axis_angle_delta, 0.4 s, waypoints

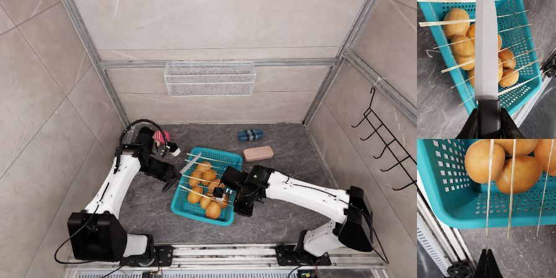R 142 -63 146, 3 9 -100, 96 -30 1, 1. L 250 192 205, 11 -60 -80, -53 -71 46, 23. Camera -133 54 883, 65 1 -76, 0 -100 -1

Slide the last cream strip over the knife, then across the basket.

right position: 0.0 2.0 -0.7; rotation: -0.14 0.10 0.98 7.4; gripper: 0.0
left position: -0.1 0.0 -0.1; rotation: 0.05 1.00 -0.01 0.2; gripper: 0.0
